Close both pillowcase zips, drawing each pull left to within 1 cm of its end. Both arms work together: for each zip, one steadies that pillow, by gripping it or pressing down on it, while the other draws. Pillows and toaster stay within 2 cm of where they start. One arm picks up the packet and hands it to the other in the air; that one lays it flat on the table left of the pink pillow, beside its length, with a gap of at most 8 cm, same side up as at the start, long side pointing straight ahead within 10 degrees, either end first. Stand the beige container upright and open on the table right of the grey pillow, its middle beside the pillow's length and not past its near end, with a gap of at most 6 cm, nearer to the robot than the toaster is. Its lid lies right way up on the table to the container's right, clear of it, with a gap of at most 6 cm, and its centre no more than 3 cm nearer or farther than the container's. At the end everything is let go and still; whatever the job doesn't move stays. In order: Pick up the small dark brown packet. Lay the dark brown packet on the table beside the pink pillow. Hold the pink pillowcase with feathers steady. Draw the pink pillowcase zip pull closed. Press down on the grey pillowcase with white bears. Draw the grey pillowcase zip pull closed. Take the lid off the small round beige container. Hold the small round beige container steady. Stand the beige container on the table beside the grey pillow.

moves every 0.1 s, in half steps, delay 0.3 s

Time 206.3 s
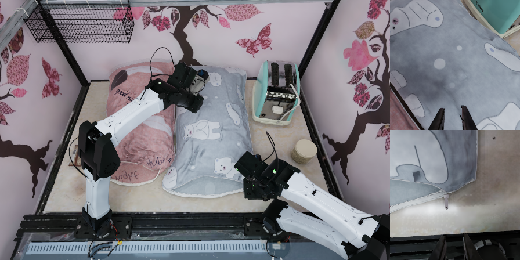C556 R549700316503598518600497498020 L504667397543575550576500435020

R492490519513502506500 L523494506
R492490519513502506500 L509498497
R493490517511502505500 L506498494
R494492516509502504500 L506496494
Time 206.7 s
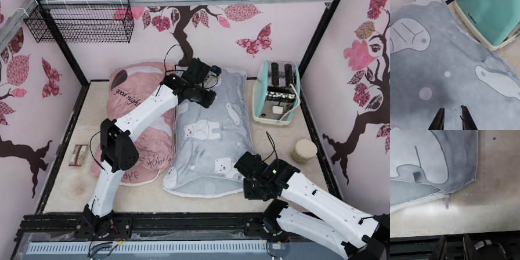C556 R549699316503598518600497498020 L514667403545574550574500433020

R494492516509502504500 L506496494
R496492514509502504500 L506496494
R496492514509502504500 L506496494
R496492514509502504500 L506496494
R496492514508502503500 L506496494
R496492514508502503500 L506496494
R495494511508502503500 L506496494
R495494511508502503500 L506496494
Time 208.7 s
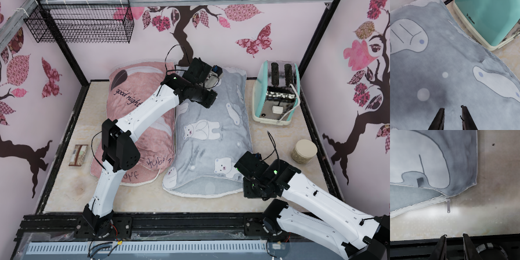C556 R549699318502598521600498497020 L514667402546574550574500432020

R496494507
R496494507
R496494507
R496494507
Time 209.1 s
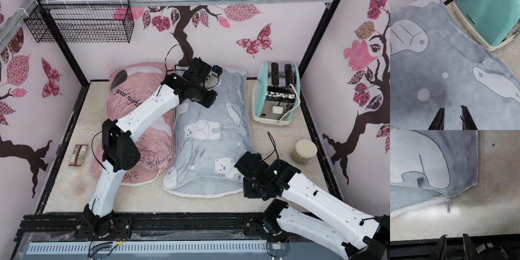C556 R549699318502598521600498497020 L514667402546574549574500432020

R487504515507498504500
R479512524510498507500
R478528526510496507500 L504506505501498498500
R479538524508496506500 L508512513505498496500
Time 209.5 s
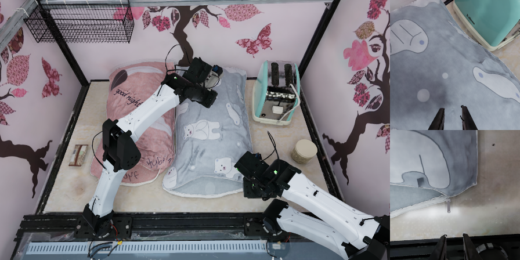C556 R549699318502598522600499497020 L514667402545574549574500432020

R483538522507496504500 L507530514505498496500
R484534523507496504500 L503550514
R486528524507496504500 L497550505
R487528523507496504500 L493526500506498494500
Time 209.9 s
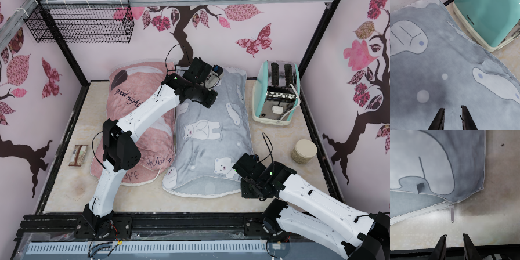C556 R548705319501597522600499497020 L515668403546574550574500432020

R492524519505496503500 L486514496505498496500
R496520514503498502500 L482524491499498502500
R495510511 L482524491
R492502509 L482524491495498504500
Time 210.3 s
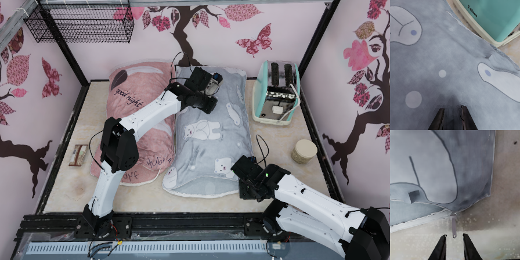C556 R547710320502597522600499498020 L515676403546573550574500432020

R492498509 L483522489495498504500
R493498507 L482522491494498506500
R494498508 L482522491494498506500
R494498506 L482522491494498506500
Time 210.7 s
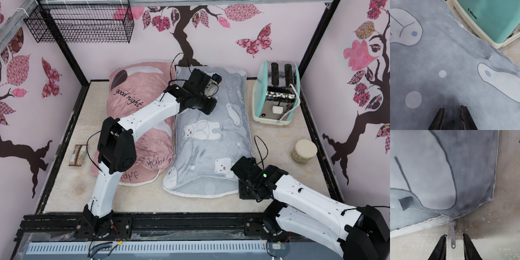C556 R547713321502597523600499498020 L515676403547572551574500432020

R494498506 L483522489494498506500
R494498506 L482522491494498506500
R496498507 L482522491494498506500
R496498507 L483522489494498506500
R496498507 L482522491494498506500
R494498506 L482522491494498506500
R494498506 L483522489494498506500
R494498506 L483522489494498506500
R496498507502498501480 L490518493496498502500
R496498507502498501480 L496514495500500500500
R497498505502498501490 L496514495
R497498505 L494514494
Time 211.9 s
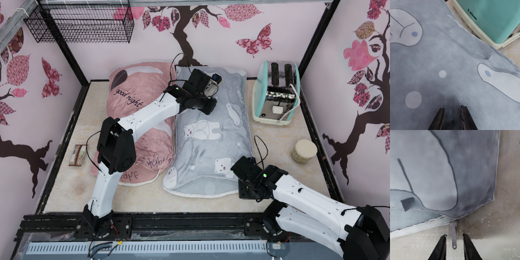C556 R547713321501597523600499498015 L515676403547571551574500432020

R488498504502500504500 L493514493
R482498502502502504500 L491516492
R466496501504508508496 L491516492
R452496499505512511496 L491514492
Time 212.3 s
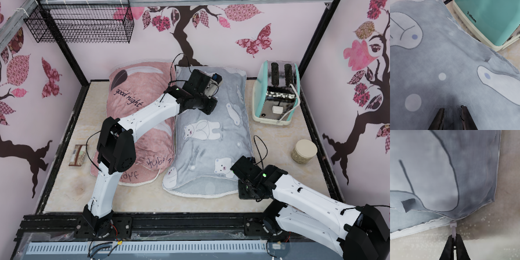C556 R547713321502597523600499498004 L516676403548570552574500432020

R437494496504514512496 L491514492
R423492496503516517496 L491514492
R415490494504520519496 L491514492
R410490490503522521496 L491514492
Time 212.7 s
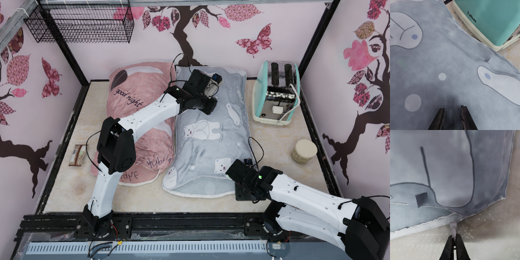C556 R543713320501597523600499498004 L516676403548570552574500432020

R407490491502522523496 L491514492
R406490492502524523496 L491514492
R404490493502524523496 L491514492
R401490496503524524496 L491514492
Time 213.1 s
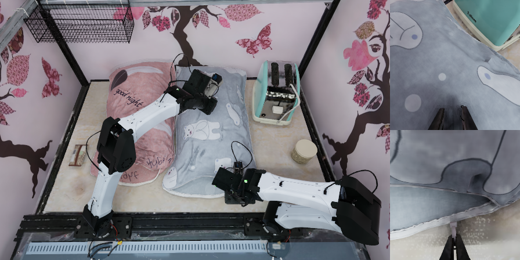C556 R534714317500597523600500497004 L516676403548570552574500432020

R402488499502524526496 L491512492495500504500
R401488501502524526496 L491512492495500504500
R398488504500524524496 L493512493495500504500
R395488506500524524496 L493512493495500504500
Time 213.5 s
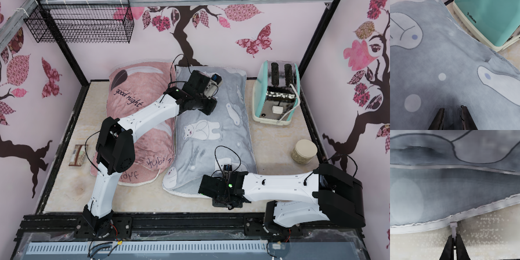C556 R522714315498597522600504494004 L516676403549569553574500432020

R396486507502524526496 L491512492495500504500
R396488507502524526496 L493512493495500504500
R396488507500522524496 L491512492494500506500
R394488511500522524496 L493512493494500506500
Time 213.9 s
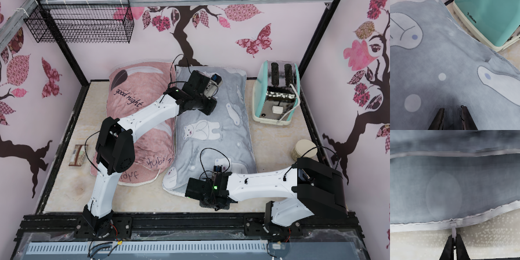C556 R511715314495597523599508488004 L516676403549569553574500432020

R396488512500522524496 L493512493494500506500
R396488512502522523496 L493512493494500506500
R396488515502522523496 L493512493494500506500
R398490516502520523496 L493512493494500506500
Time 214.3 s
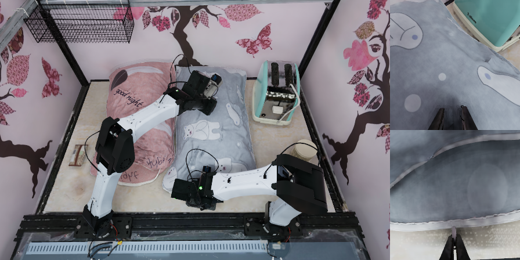C556 R499715315492597523598512483004 L516676403549569553574500432020

R400490520502520523496 L493508493494500506500
R401490522500520522496 L493504496495500504500
R402492523500518522496 L498498499
R406492526500518522496 L502494501
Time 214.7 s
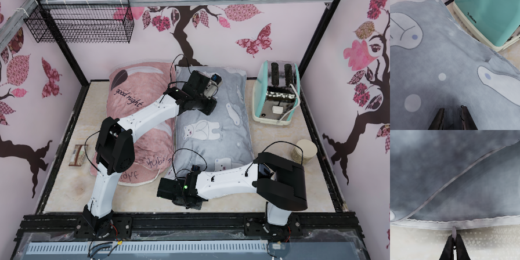C556 R487715316488597523596517478004 L515676403549569553574500432020

R415492522501516520496 L504490505
R422492522500514517496 L508486510
R436492520502512516496 L512482515
R448494516500510514496 L513478516
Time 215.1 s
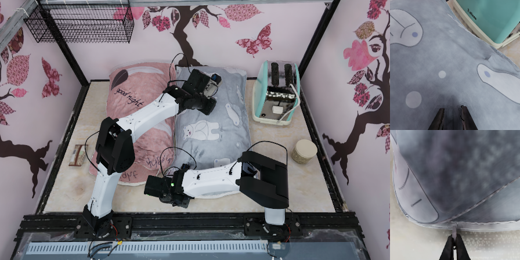C556 R475715318485596524594521473004 L514676402547572551574500432020

R465494513501508513496 L513478516506500494500
R471496512501506510496 L513478516507500493500
R473496511501506510496 L513478516509500494500
R473496511501506510496 L514478519509500494500
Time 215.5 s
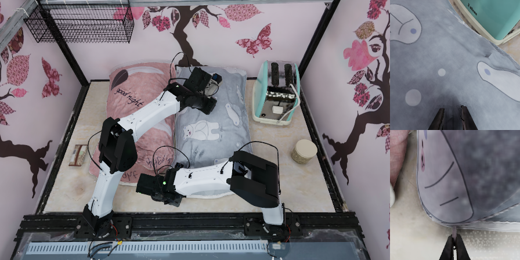C556 R469714319483595525592524471004 L514676402545575549574500432020

R473496511501506510496 L514478519510500492500
R473496511501506510496 L515476520510500492500
R473496511501506510496 L517476518510500492500
R473496511501506510496 L517476518509500489500
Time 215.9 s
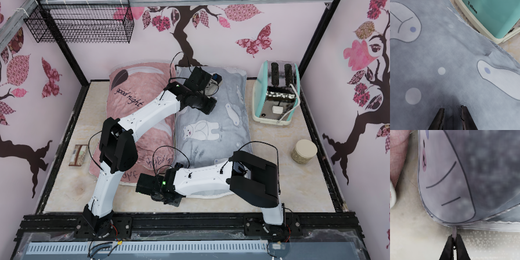C556 R469714319483595525592524470004 L514676401545575548574500432020

R473496511501506510496 L517476518509500489500
R477496509502504508496 L517476518511500491500
R484496506500504507496 L515476520511500491500
R489496502 L515476520511500491500
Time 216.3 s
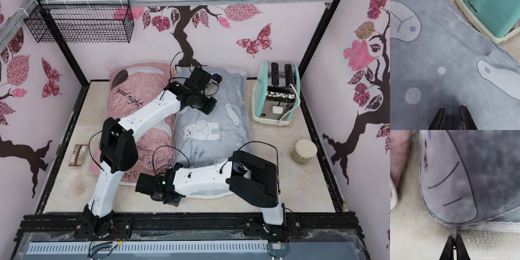C556 R468714320482595525592525470004 L514676401544576548574500432020

R492498502 L515476520511500491500
R493498500 L515476520511500491500
R494498501 L515478520511500491500
R494498501 L515476520511500491500
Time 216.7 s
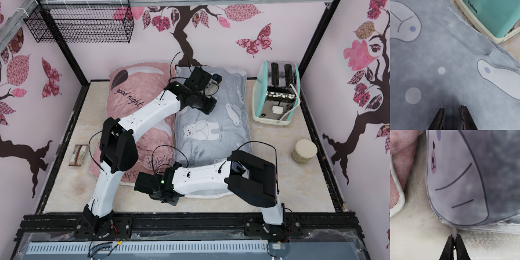C556 R466714321480595525591527468004 L514676401544576548574500432020

R494498501 L514478519510500492500
R494498501 L513480516510500492500
R494498501 L513478516508500491500
R496498499 L513478516508500491500
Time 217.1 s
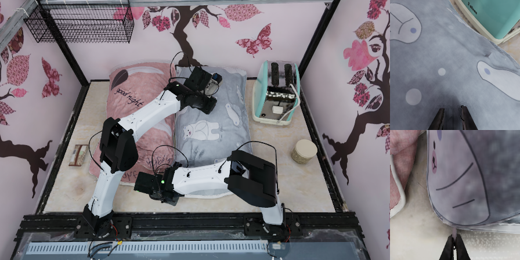C556 R466714321480595525591528468004 L514676402545575549574500432020

R496498499 L513478516508500491500
L513478516510500492500
L513478516510500492500
L513478516510500492500
L513478516508500491500
L513478516508500491500
L512480515507500493500
L510480514507500493500
L508480513507500493500
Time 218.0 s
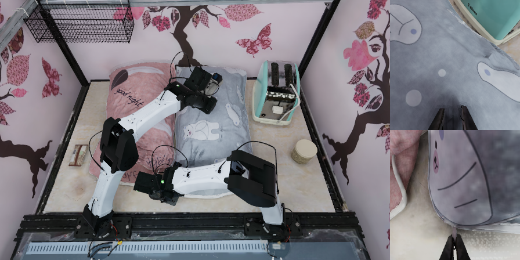C556 R466714321480595525590528467004 L515676402545575549574500432020

L509482511506500494500
L508482510506500494500
L508482510506500494500
L508484510506500494500
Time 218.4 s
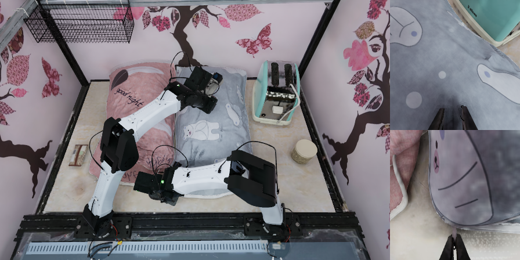C556 R466714321479595525590528467004 L515675402545574549574500432020

L508484510506500494500
L508484510506500494500
L508484510506500494500
L508484510506500494500
L506484509506500494500
L504488508
L502492504
L501494503
L499496502
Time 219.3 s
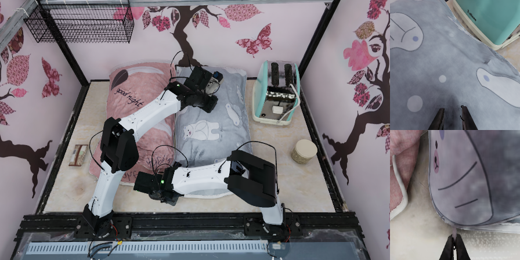C556 R466714321479595525590528467004 L516674403547572551574500432020

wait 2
R500500500500498500516 L502486504
R500500500500498500516 L507476507499500502500
R500500500501498498514 L507478504
R509502501 L497494498495500504500
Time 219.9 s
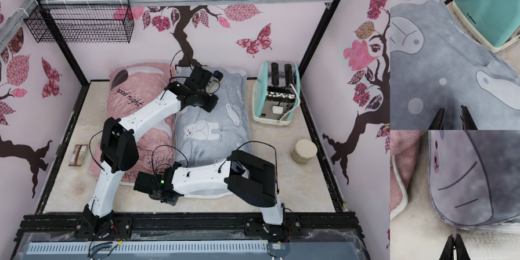C556 R465714321479595525590529467005 L516674404547571552574500432020

R521494495501500491500 L489518488492500509500
R532484492501500488500 L489522488492500509500
R552460487497496483500 L491518492494500506500
R572440483493494481500 L493514493494500506500
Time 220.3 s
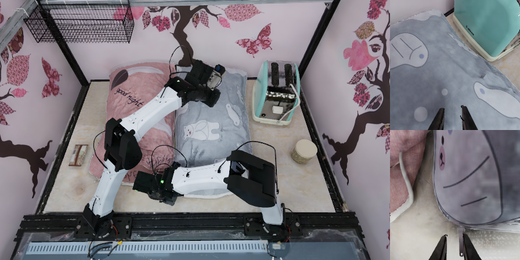C556 R464713321477594525589531467019 L518668406549569553574500432020

R613424497490490476500 L494514494495500504500
R645416511486486471500 L494512494495500504500
R675422526483486464500 L494512494495500504500
R698440527481484456500 L493512496495500504500
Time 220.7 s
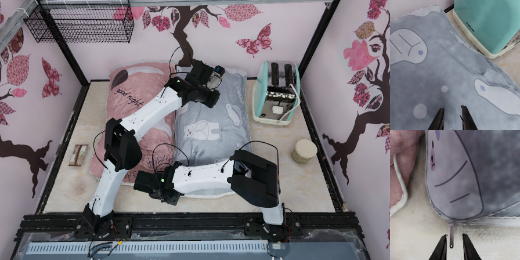C556 R468710320481595523591526468019 L518669405548570553574500432020

R704452519478480454500 L494512494495500504500
R701454512477478456500 L494512494495500504500
R695456511477480463500 L494512494495500504500
R691460510480480469500 L494512494495500504500
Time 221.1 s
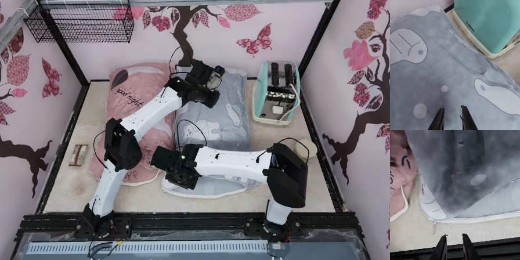C556 R486695328487598518593518469019 L518669405548570552574500432020

R689472509481482475500 L493512496495500504500
R686480507481482482500 L494512494
R682488505483484486500 L496508495
R678492501482484491500 L498506496
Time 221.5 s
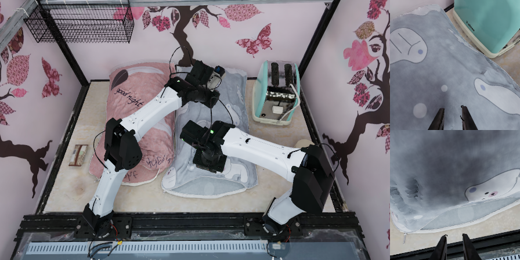C556 R511687336497599511595507470019 L518669405548571552574500432020

R669492500483484493500 L497506498
R660494499482482495500 L497506498
R655494498482482495500 L499506497
R650492502482484498500 L499506497
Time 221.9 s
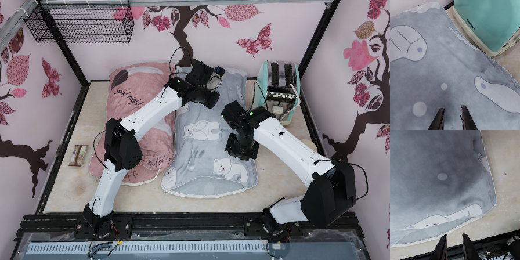C556 R539684345499600509594504466019 L517670405548571552574500432020

R646490512486490500500 L499506497
R645492518487494501500 L498506499
R642498518489502502500 L498504499
R638502520489508502500 L498504499
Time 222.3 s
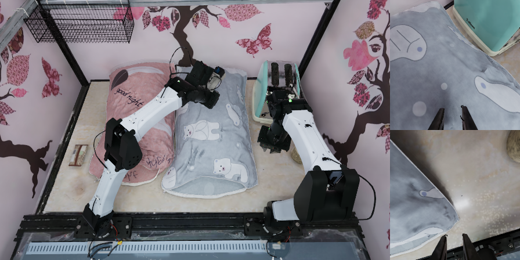C556 R567682350501600505592501462019 L517670405547571552574500432020

R625506519491512503500 L499504497
R615506519492514504500 L499504497
R588516516495510504500
R567524516497508501500
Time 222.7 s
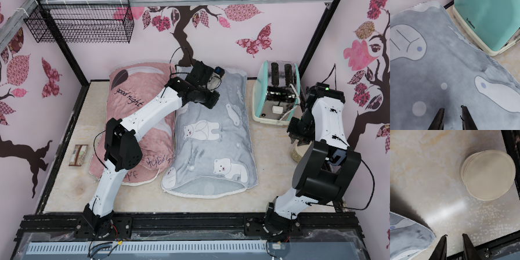C556 R593682358502600502588500453019 L517670405547572551574500432020

R527530496493502503500
R498528484491498506500
R490516479491498506500
R486512474491498506500
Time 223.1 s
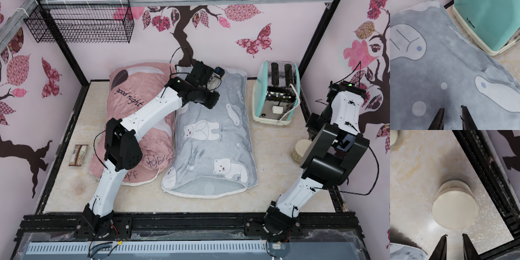C556 R609686363502600502584500445019 L517670405547572551574500432020

R485512473491498506500
R485512473491498506500
R485510473491498506500
R483506474491498506500
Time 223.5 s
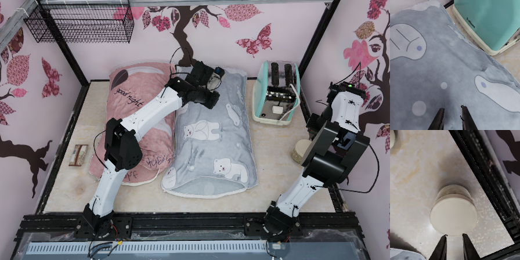C556 R610687364502600503584500445019 L517670405547572551574500432020

R485506473491498506500
R483506472488498507500
R485506473491498506500
R485506473491498506500
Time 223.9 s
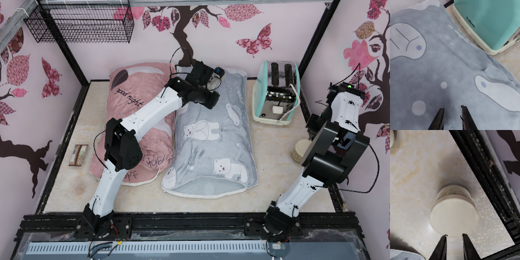C556 R610688364502600503584500446019 L517671405547572551573500432020

R485506473490498508500
R483506472488498507500
R483506472488498507500
R485506473491498506500
R485506473491498506500
R485506473491498506500
R483506472490498508500
R483506472488498507500
R483506472490498508500
R485506473491498506500
R485506473491498506500
R485506473490500508500
R483506472488500507500
R483506472490498508500
R485506473491500506500
R485506473491500506500
R485506473490500508500
R483506472490500508500
R483506472490500508500
R485506473491500506500
R485506473491500506500
R483506472488500507500
R483506472490500508500
R483506472490500508500
R485506473491500506500
R485506473491500506500
R483506472488500507500
R483506472488500507540
R485506473490500508540
R485506473491500506540
R485506473491500506540
R485506473491500506530
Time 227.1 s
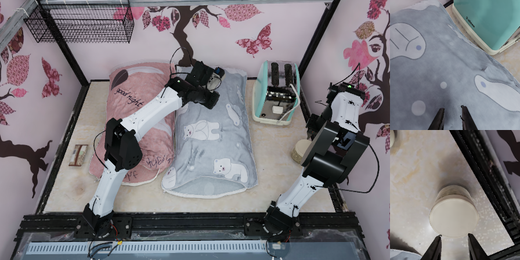C556 R610688364502600503584500446041 L517671405547572551573500432020

R483506472488500507515
R485506473490500508500
R485506473490500508500
R485506473491500506500
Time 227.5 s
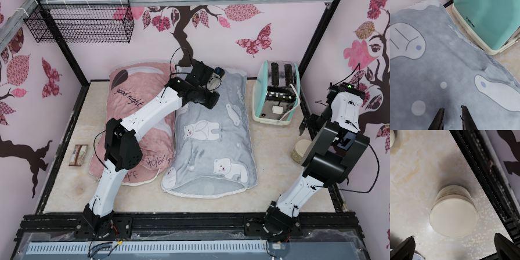C556 R610688364502600503584500446091 L517671405547572551573500432020

R483506474491500506500
R485506473490500508500
R483506472488500507500
R487518479492498504500
R489530488495498504500
R490546486493498503500
R487554484492498504500
R486554481491498506500
R486550481491498506500
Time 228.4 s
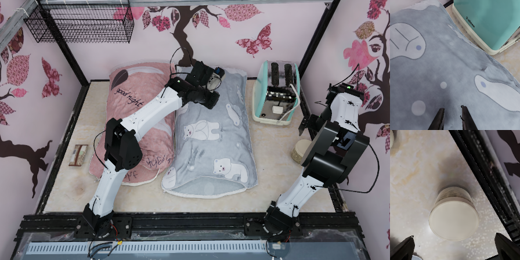C556 R611689365503600504584500446092 L517671405547572551573500432020

R486544481491498506500
R485542480491498506500
R482538476491498506500
R480534472488498507500
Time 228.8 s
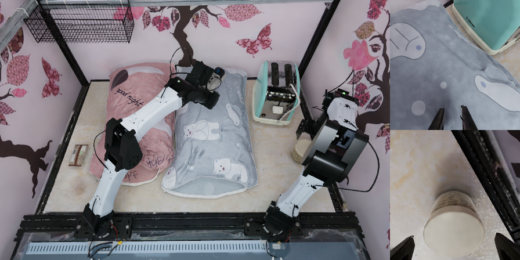C556 R611696365502600503584500446092 L517671405547572551573500432020

R482524473488498507500
R483516474491498506500
R483514474491498506500
R482512473490498508500
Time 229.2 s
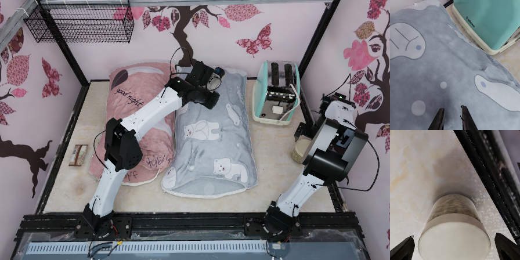C556 R611700364502600503584500446092 L517671405547572551573500432020

R482510473488498507500
R482510473488498507500
R482510473488498507500
R482510473490498508500
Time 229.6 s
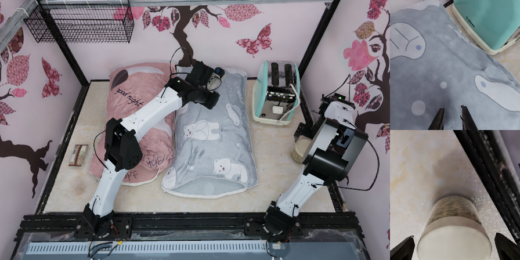C556 R611701365502600503584500446092 L517671405547572551573500432020

R482508473490498508500
R483508474491498506500
R484508477491498506500
R484508477491498506500
R484508477491498506500
R484508477491498506500
R484508477491498506500
R484508477491498506500
R484508477491498506500
R486506481492498504500
R490502486495500504500
R494498494
R496498495
R497498498
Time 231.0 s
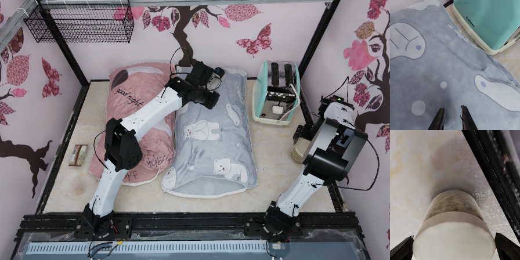C556 R609702362500600500584500446092 L517671405547572551573500432020

R497498498
R497498498
R497498498
R497498498
R497498498
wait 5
R500496500501500498460 L496490495499500502540
R500496500501500498460 L491482489498500503540
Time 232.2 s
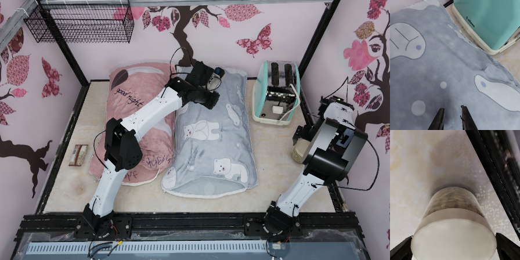C556 R609703361499600498584500446092 L517671405547572551573500432020

R500496500501500498460 L486448486499500502540
R500496500501500498460 L484410484501500498540
R502496501501500498460 L496376488513500487530
L506374484521500480514
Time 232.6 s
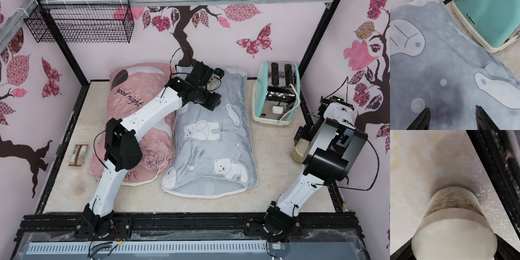C556 R609703361499600498584500446081 L516671404546574550573500432058

L501414469519502482500
L502418458522502478500
L504412447525504473500
L512400450531502468500
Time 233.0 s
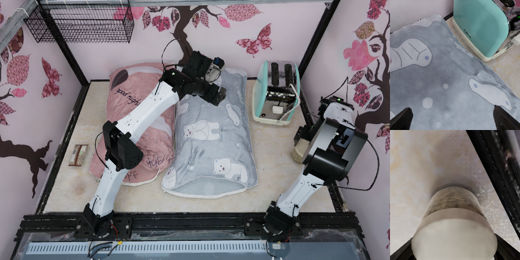C556 R609703361499600498584500446081 L516659403549569553573500432093

L513408451533502465500
L512422453532502466500
L512430450531502465500
L512430450532500464500
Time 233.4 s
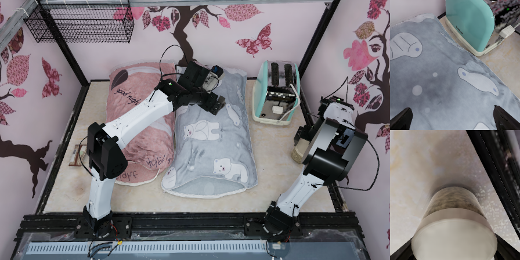C556 R609703361499600498584500446081 L516659393554566553571499430093

L511430445533500462500
L511426440533500462500
L512424438534500460500
L511424437535500459500
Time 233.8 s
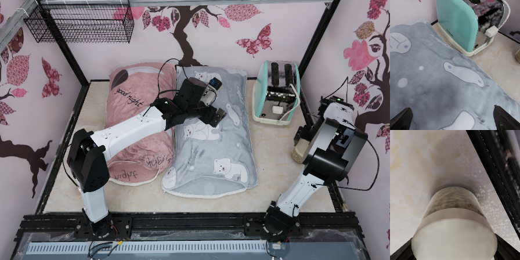C556 R609703361499600498585500447081 L516661382560557556569499427093

R494484494499500502490 L507428435535500459500
R490470486495500504490 L505430436533500457500
R483434479492502504490 L505430436533500457500
R480400479492506504490 L505430436532498456500
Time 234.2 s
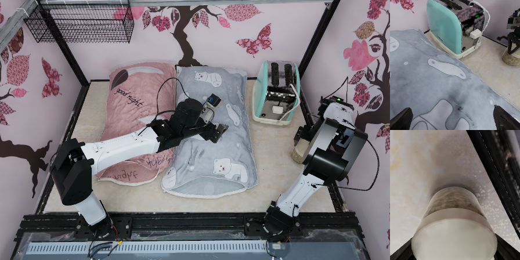C556 R609703361499600498585500447081 L518663370567546558566500425093

R463376483501528498490 L508432438531498458500
R444370479506548494490 L510436442530498460500
R411398460502566497490 L515440450528498461500
R395426449499576502490 L516446455530498462500
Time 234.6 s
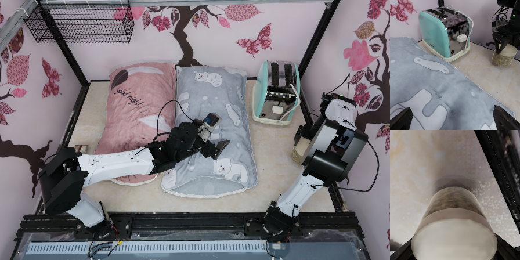C556 R606695359497600495584500446081 L519665357573533560563501422093

R390454445494584508490 L522456460530498467500
R391476444493590514490 L529476464529496471500
R398488448493596522490 L536492469527496475500
R402492456493598524490 L536498471527496477500
